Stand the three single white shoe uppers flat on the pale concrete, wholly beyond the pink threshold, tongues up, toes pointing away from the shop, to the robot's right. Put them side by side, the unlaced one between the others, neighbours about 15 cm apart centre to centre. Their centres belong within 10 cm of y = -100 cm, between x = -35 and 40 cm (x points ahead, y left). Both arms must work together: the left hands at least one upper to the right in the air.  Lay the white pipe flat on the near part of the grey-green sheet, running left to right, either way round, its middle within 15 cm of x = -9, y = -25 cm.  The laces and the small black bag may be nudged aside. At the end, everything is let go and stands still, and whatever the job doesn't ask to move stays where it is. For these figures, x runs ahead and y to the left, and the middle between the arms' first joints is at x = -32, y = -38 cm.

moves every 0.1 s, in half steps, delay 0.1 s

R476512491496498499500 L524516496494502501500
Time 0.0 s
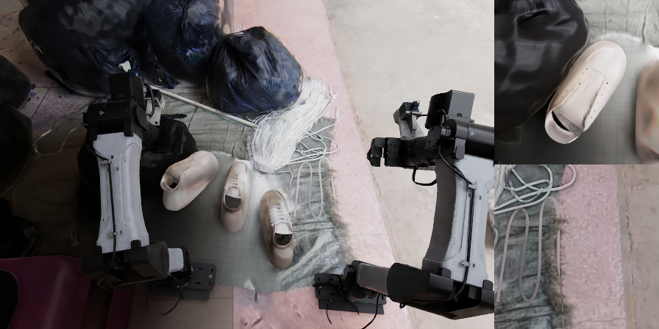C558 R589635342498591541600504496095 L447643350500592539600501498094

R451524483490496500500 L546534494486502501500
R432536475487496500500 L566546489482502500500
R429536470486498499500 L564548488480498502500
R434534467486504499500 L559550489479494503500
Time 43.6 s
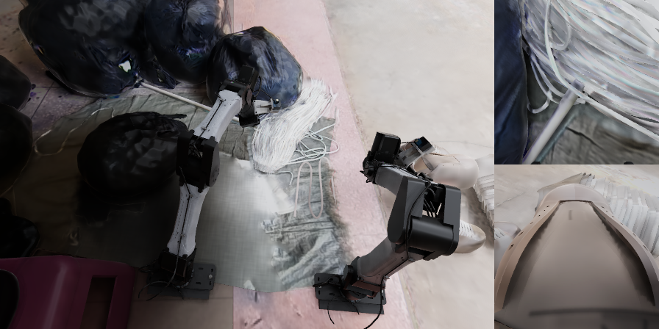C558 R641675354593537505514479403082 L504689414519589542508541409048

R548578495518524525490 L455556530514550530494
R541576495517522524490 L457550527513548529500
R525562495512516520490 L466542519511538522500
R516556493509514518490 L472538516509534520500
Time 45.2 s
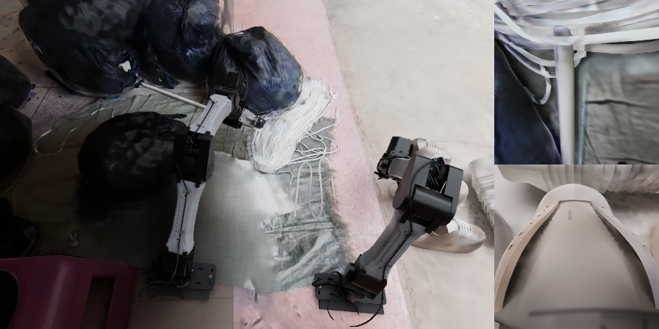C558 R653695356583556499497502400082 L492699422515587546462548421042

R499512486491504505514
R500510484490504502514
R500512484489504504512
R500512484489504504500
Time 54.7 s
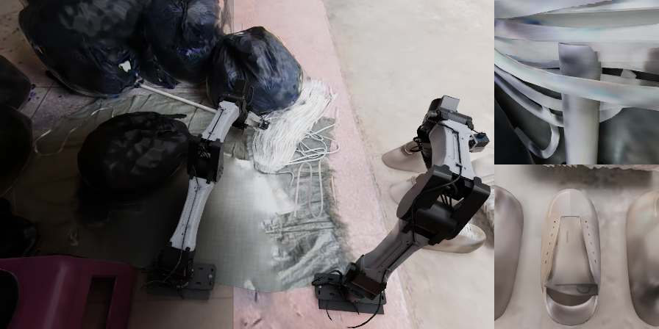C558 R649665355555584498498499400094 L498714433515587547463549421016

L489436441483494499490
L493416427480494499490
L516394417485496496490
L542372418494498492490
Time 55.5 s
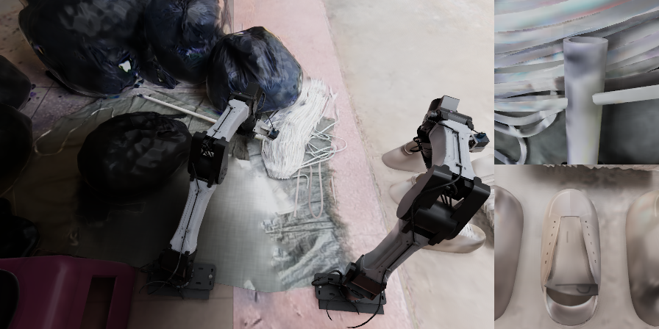C558 R649665355555584498498499400094 L505710411511595529461531414016

L535352477534492494490
L523348472542488506490
L517348470548484514490
L509358502549486507490
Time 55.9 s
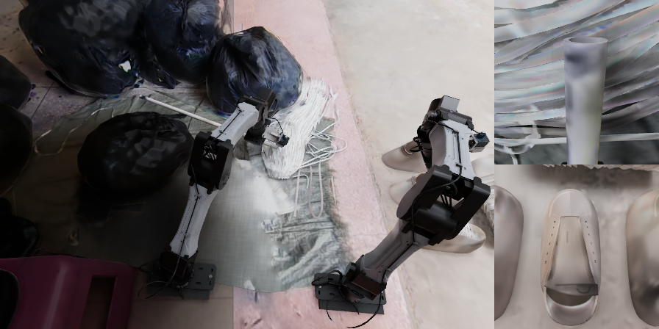C558 R649665355555584498498499400094 L513703398506595530458530414016

L503364505550484508490
L498376499548480508490
L497382479544478510490
L510380469543478504490
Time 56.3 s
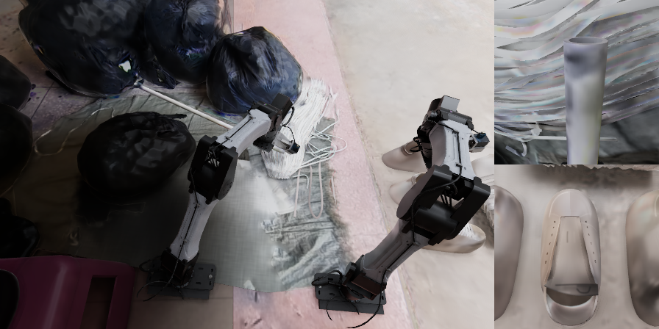C558 R649665355555584498498499400094 L516698390496592538457533416016

L522380464541480497490
L521388465538478492490
L517396467535478490490
L515406463530476489490
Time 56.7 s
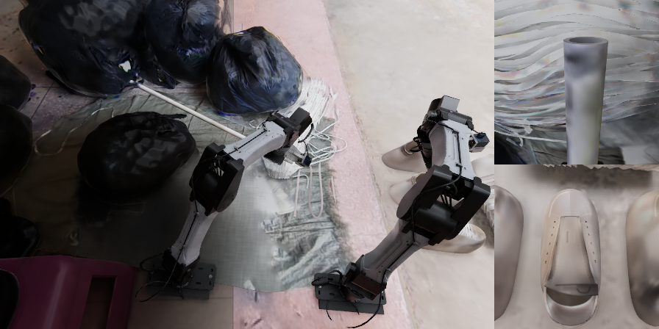C558 R649665355555584498498499400094 L523695379491590544457536417016

L513408462527476489490
L515410460526476488490
L517412454526478488490
L518414453524478486490
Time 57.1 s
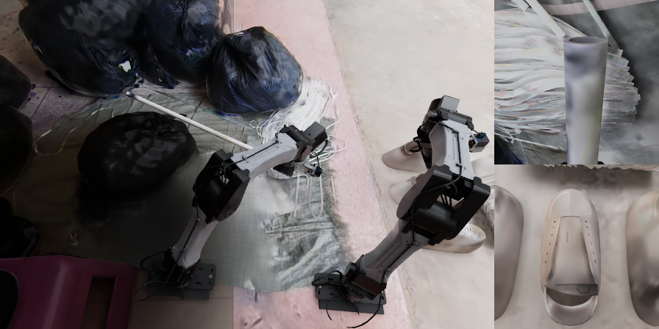C558 R649665355555584498498499400094 L530695366487588546462538416016

L518414453524478486490
L517414454523478485490
L517416454523478485490
L518416456523478485490
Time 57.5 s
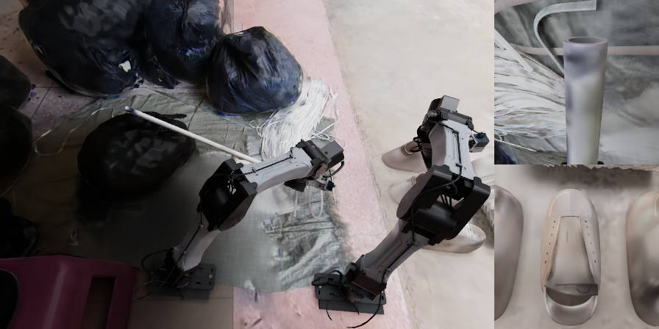C558 R649665355555584498498499400094 L536694353484587546465539415016

L523416457523478485490
L526418459521478484490
L527426460521478484490
L524446458517478486490
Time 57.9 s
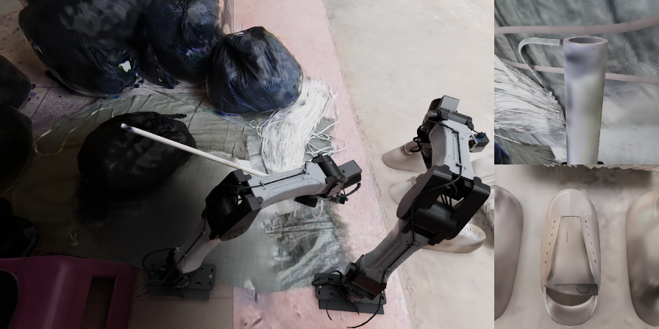C558 R649665355555584498498499400094 L542690340484586548471542414016

L523462457516478487490
L520476460514480486490
L522482464514480480490
L518496476515482476490
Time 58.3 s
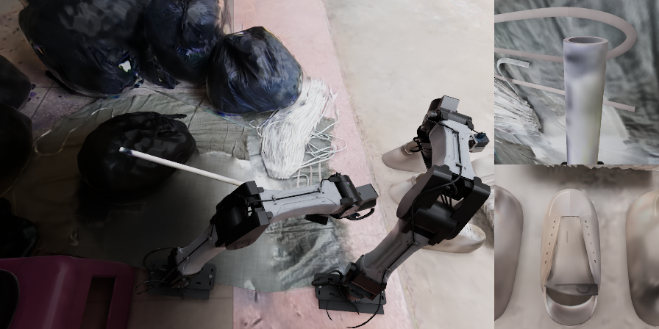C558 R649665355555584498498499400094 L546693329482586548475543413016

L512514482512482473490
L508528496511484468490
L518526507512488460490
L524516515511490455490
